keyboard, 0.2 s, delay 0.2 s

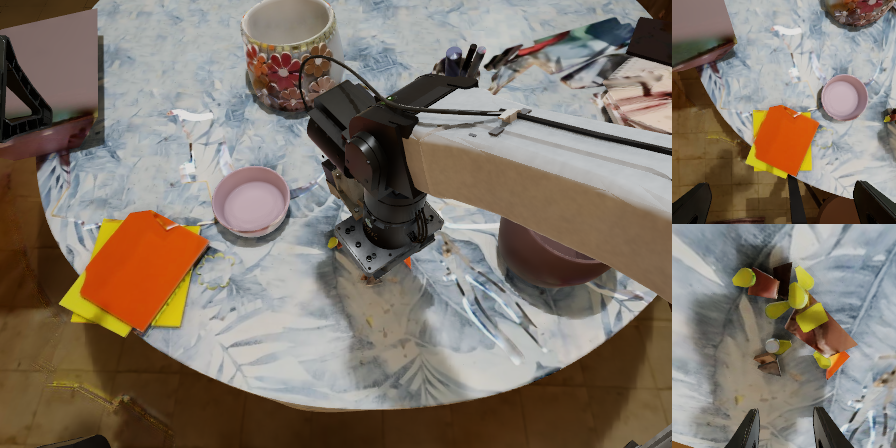R 52 491 209, 2 100 1, 83 -2 56, 35. L -281 252 231, 3 90 44, 100 -1 -5, 92. Camera 556, -1 89 46, 100 1 0

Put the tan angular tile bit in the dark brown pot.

R> f5 x1
